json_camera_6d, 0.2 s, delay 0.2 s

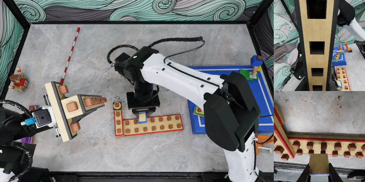R 18 85 676, -2 69 72, 99 -8 10, 31. L -118 34 472, 95 -31 7, 31 95 -2, 31. Camera 717, 0 -45 -89
{"right": {"position": [0.018, 0.085, 0.676], "rotation": [-0.122, -0.719, 0.684, 0.992, -0.076, 0.098], "gripper": 0.031}, "left": {"position": [-0.118, 0.034, 0.472], "rotation": [0.056, -0.037, -0.998, 0.310, 0.951, -0.018], "gripper": 0.031}}

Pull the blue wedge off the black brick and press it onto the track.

{"right": {"position": [0.027, 0.084, 0.687], "rotation": [-0.113, -0.738, 0.666, 0.993, -0.105, 0.053], "gripper": 0.018}, "left": {"position": [-0.118, 0.034, 0.472], "rotation": [0.057, -0.038, -0.998, 0.310, 0.951, -0.019], "gripper": 0.018}}
